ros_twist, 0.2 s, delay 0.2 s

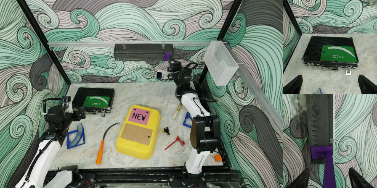R 569 -236 366, 97 25 5, -5 0 100, 64. L 338 324 228, 91 1 -42, 0 -100 -1, 91. Camera -126 -55 908, 64 0 -77, -1 -100 0

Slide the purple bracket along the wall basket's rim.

right_twist: {linear: {x: -0.001, y: 0.003, z: -0.001}, angular: {x: 0.01, y: 0.02, z: 0.03}}
right_gripper: {position: 0.000}
left_twist: {linear: {x: 0.000, y: 0.000, z: 0.000}, angular: {x: 0.00, y: 0.00, z: 0.00}}
left_gripper: {position: 0.091}
